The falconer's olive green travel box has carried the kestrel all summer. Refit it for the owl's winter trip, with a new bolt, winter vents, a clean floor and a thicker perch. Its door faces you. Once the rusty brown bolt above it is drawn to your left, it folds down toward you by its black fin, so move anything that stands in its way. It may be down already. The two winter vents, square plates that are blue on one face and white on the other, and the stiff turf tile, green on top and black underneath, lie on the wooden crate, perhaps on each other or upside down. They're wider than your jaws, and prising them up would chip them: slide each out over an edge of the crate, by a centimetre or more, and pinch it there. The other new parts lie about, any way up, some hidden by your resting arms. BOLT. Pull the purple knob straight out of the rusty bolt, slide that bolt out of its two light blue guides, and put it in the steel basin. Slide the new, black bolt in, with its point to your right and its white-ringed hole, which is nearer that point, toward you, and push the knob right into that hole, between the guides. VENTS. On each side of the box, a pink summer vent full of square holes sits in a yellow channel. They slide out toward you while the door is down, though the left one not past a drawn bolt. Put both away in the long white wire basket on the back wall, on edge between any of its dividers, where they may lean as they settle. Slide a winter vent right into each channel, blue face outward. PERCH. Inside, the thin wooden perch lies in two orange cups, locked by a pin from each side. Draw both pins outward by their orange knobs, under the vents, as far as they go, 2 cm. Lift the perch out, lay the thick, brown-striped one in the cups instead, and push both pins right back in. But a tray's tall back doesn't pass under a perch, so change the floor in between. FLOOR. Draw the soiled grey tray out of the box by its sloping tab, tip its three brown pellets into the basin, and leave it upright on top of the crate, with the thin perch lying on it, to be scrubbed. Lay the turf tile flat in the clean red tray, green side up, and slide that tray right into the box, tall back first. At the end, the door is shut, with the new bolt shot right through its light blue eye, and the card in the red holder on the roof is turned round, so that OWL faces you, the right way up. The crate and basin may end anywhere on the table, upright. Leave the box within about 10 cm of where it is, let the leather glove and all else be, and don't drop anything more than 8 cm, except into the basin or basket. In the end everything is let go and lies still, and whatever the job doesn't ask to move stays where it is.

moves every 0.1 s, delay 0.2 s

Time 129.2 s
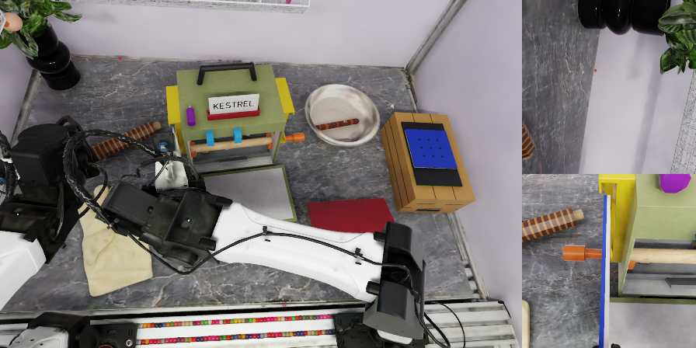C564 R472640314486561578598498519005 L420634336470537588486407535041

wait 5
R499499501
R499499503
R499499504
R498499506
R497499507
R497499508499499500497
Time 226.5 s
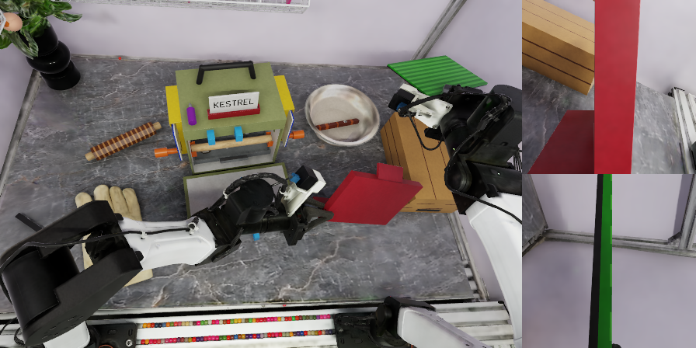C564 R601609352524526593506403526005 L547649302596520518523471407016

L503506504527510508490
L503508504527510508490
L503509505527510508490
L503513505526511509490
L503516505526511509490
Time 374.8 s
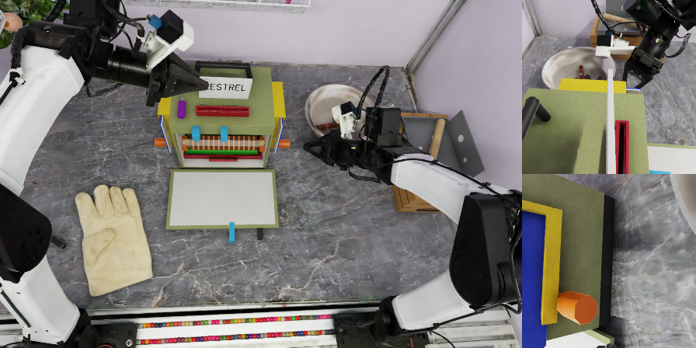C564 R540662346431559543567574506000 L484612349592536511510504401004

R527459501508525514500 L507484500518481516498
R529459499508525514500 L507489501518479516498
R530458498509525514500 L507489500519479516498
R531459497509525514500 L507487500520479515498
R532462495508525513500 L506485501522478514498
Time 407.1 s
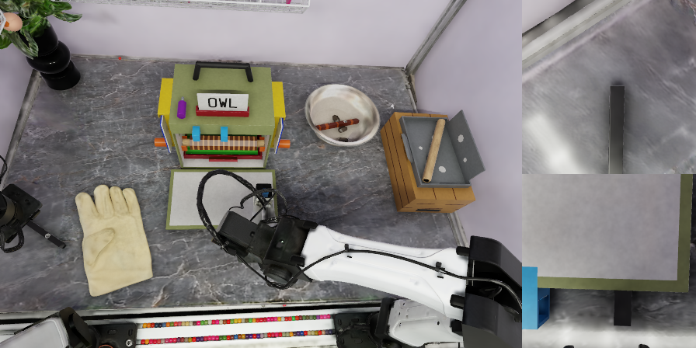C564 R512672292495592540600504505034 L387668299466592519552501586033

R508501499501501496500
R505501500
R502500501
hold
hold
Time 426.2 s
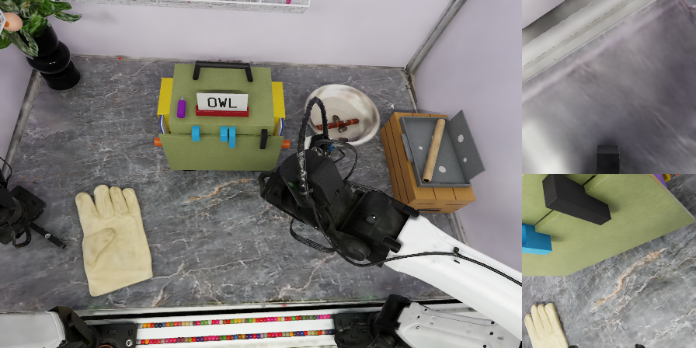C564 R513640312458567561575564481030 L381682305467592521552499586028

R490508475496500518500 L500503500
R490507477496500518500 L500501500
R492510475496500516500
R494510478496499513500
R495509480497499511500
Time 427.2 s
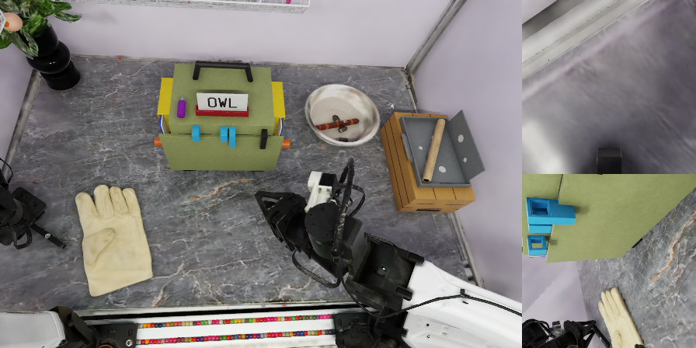C564 R510640302440544567539589477030 L382683305468592521552499585028

R499512487496496499500
R499514486496496497500
R499516486496496496500
R500516488496496496500
R502514492496497496500
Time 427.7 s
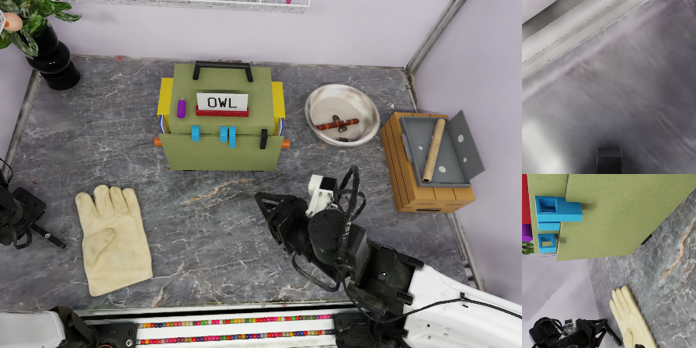C564 R509639301438540567534591477030 L382683305468592521552499585028

R502511495497498497500
R500506496498498498500
R499503497
R499502498
hold
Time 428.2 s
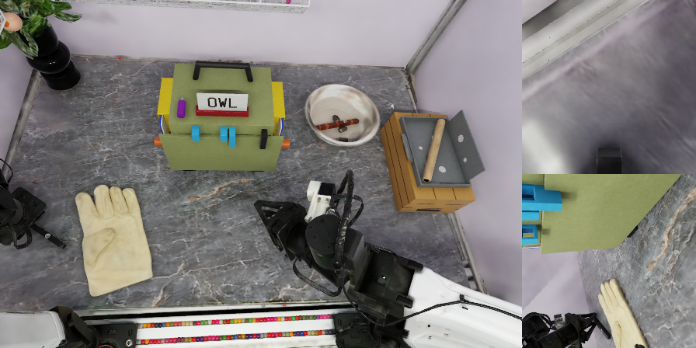C564 R509643299438544565537589475030 L382683305468592521552499585028

hold
hold
hold
L500500500500500499472
L500500500500500499472
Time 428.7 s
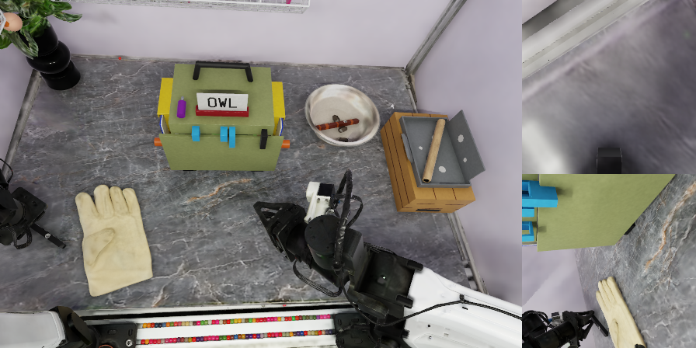C564 R509643299438545564538589475030 L382683305468592521552499585028

L500500500499500499489
L500500500499500500490
L500500500499500500490
hold
hold
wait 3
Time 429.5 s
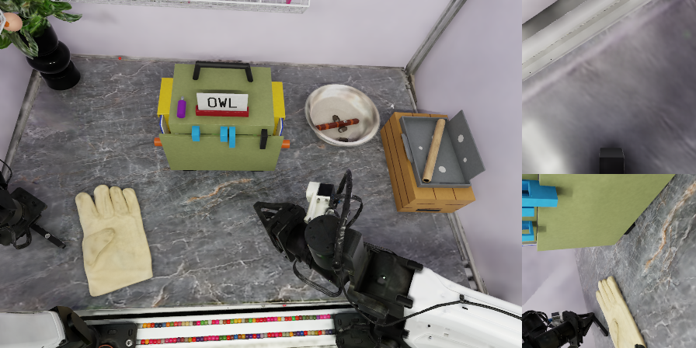C564 R509643298437545564538589475030 L381683304468592521552499585012

hold
hold
L501490497499499499490
L503481495
L507472499504498498490
L509464505511497499490
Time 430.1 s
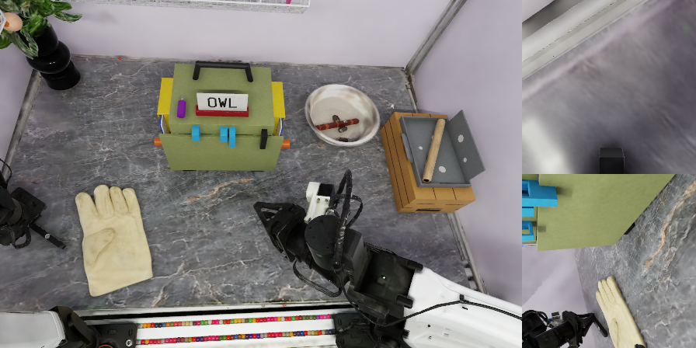C564 R509643298437545564538589475030 L382683304469593520552499585012

L512461511519495499490
L516462515524495498490
L520466516528494497490
L524471515529494496490
L526472515530494495490
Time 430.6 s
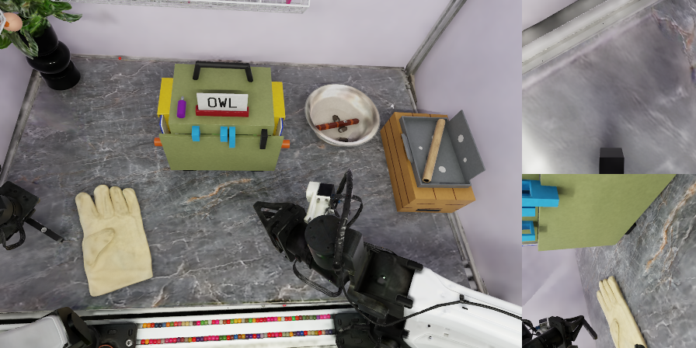C564 R509643299437545564538589475030 L384672304469591528549491587012

L526470516531493495490
L526469515531492496490
L525468515530492496490
L526468515531491496490
L525467515531490495490
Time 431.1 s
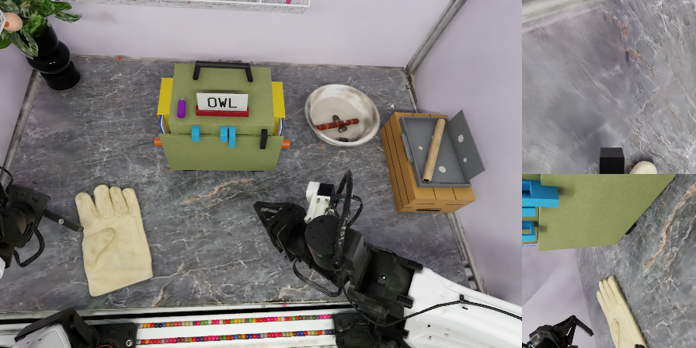C564 R509643299437544564538589475030 L396663307469579553541461582012

L527467515531490494490
L526465516532489494490
L527465517533488493490
L527464517533487492490
L526463517534486490490
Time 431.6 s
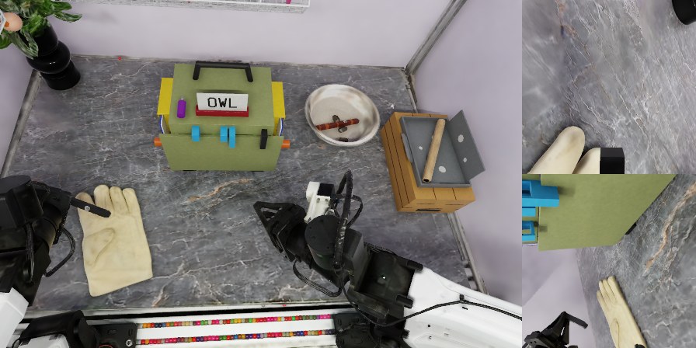C564 R509643299437544564538589475030 L410656311470562572534436569012

L524462517534485489490
L524462517535485488490
L524462518534484488490
L524463519534484487490
L524463520534485486490
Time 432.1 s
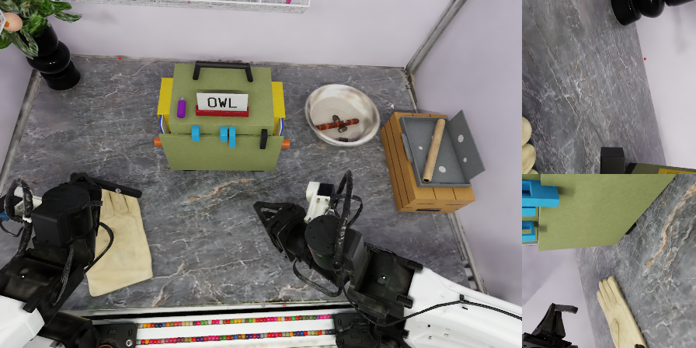C564 R509643299437544564538589475030 L425648317469541586525416549012

L524462520535485486490
L522460519535486485490
L514463514529488486490
L510462512527490486490
L510462512525492487490
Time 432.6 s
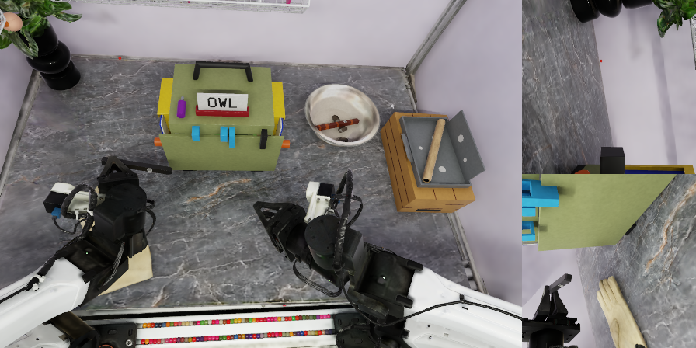C564 R509643299437544564538589475030 L438646325462521590517406529012

L513467513522494488490
L512471511518496490490
L508472508516497491490
L506475507513498492490
L504480507511498494490
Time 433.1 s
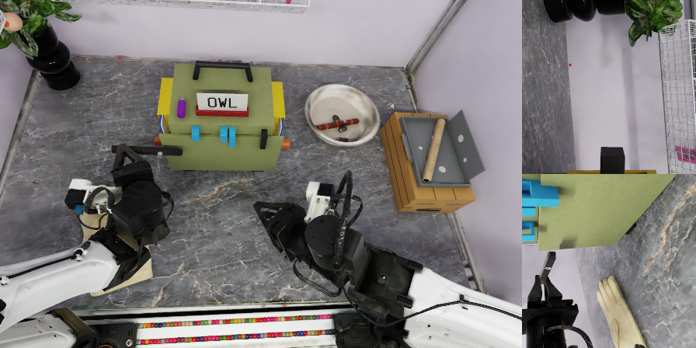C564 R509643299437544564538589475030 L442642330456509590509401514012

L504483508509499494490
L504485508508500495490
L503485509508500495490
L502486507507500495490
L502486505507501496490
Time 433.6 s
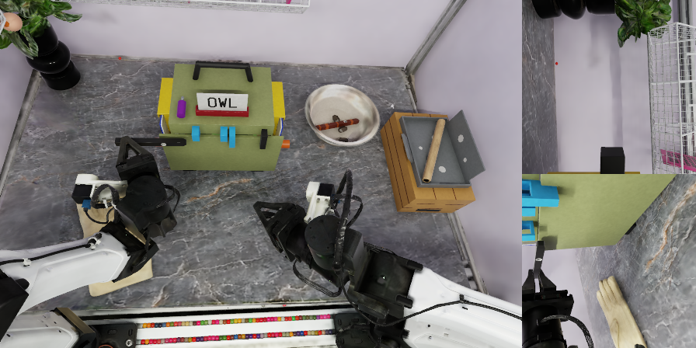C564 R509643299437545564538589475030 L444639333454504589506400507012

L500486502506501496490
L500487502506501496490
L500488502506501497490
L500488502505501497490
L500489501505501497490
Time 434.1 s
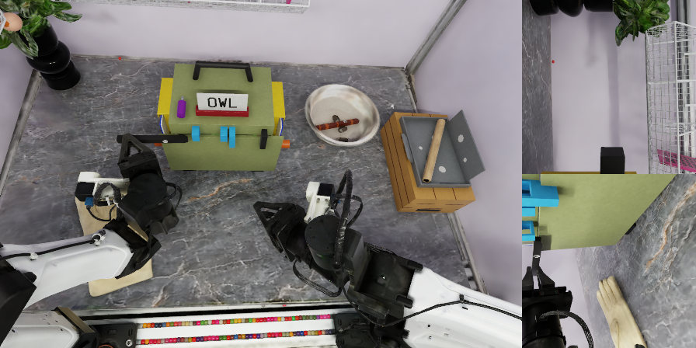C564 R509643299437545564538589475030 L445638334454503589505400505012

L501493501503501498490
L501494501
L501496500
L500497500
L500498500
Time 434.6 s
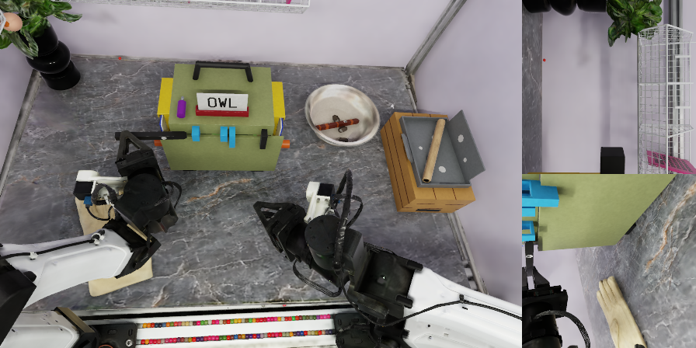C564 R509643299437545564538589475030 L445636335454500589502400502012

L500498500
hold
hold
hold
hold
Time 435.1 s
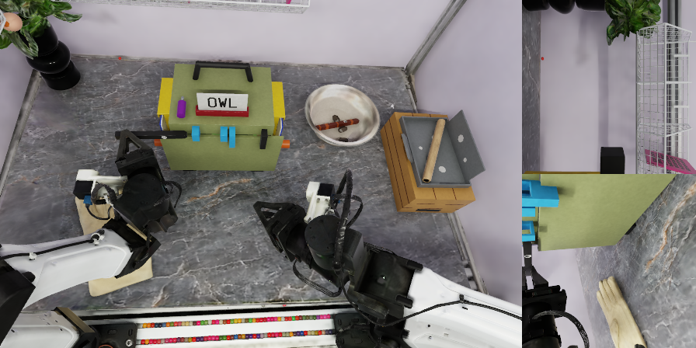C564 R509643299437545564538589475030 L445636335455500589502400501012

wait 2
L503501500
L505501501499501500490
L507502502
L507504503
L506505502
L505507501
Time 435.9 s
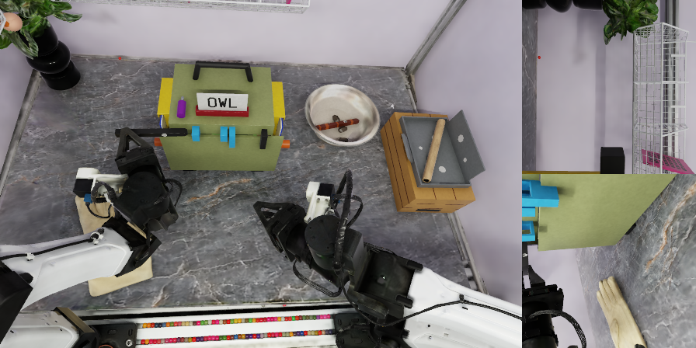C564 R509643299437545564538589475030 L445634335455499589501400500012

L504509500
L504509500498501502490
L504510500498501502490
L504508499
L502504499
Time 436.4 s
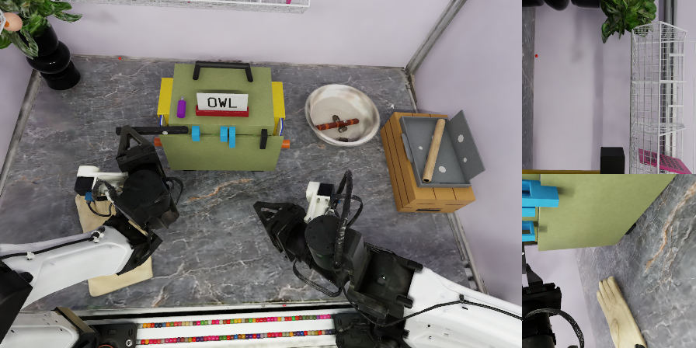C564 R509643299437545564538589475030 L446634336455499589501400500012

hold
L499501499
L499501499
L499502499
L499503499
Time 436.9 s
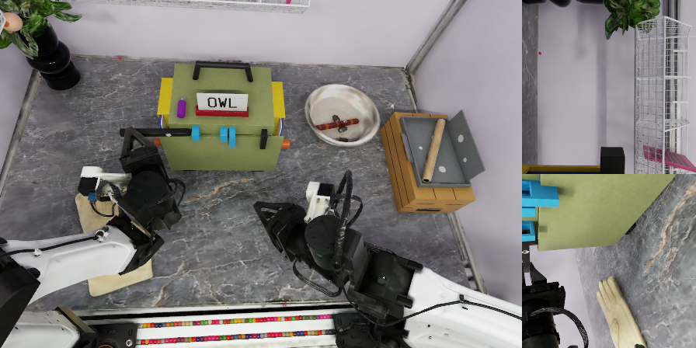C564 R509643299437545564538589475030 L447635336456500590502400500012

L499503499
L499502499
hold
hold
hold
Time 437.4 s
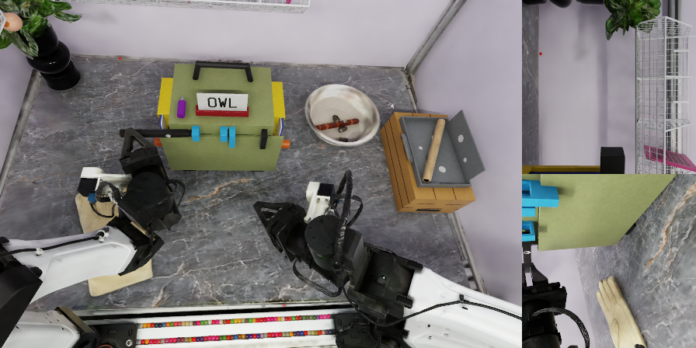C564 R509643299437545564538589475030 L447636336456500590502400501012

L502500499500500500507
L504500499500501500500
L506500499
L506500500500502500500
L507500502
L508500503
L508499503
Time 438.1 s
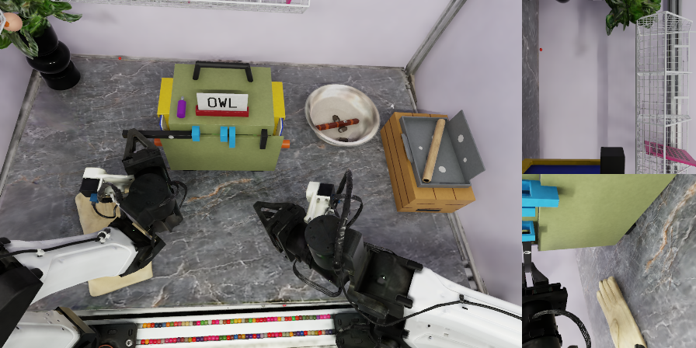C564 R509643299437545564538589475030 L448636335457500590502400501012

L510499504499501500500
L512499504
L513500504499502500500
L514500504
L513500503
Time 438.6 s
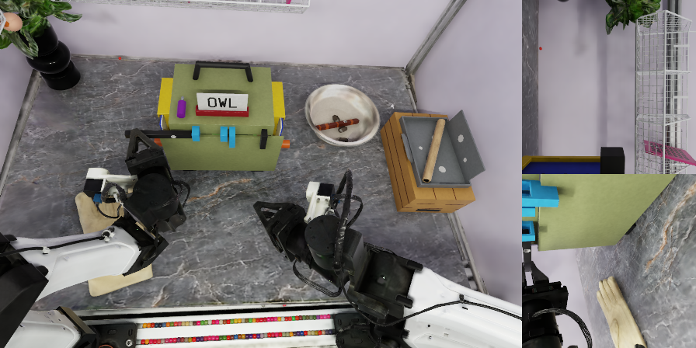C564 R509643299437545564538589475030 L450636336457500590502400500012

L512500503
L512500503
L512500503
L512500503
L512500503
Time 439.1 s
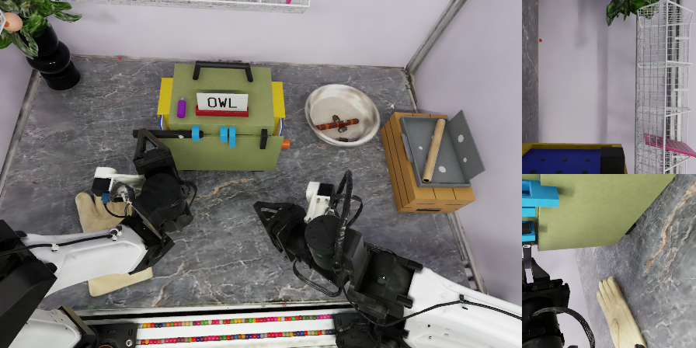C564 R509643299437545564538589475030 L453636336458500591501400500012

L512500503
L511500502
L511500502
L511500502
L511499502
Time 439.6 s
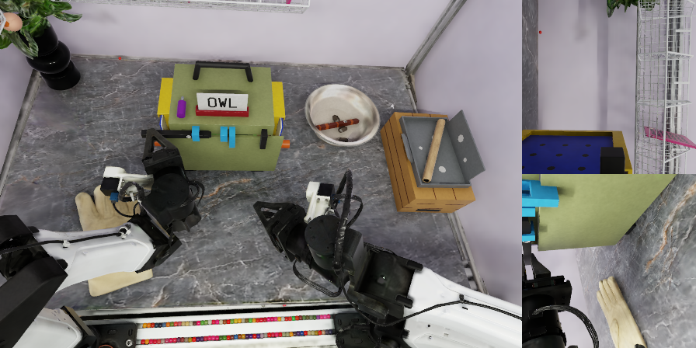C564 R509643299437545564538589475030 L457636336459500591501400500012

L512499502
L512499502
L512500503
L512500503
L512499502
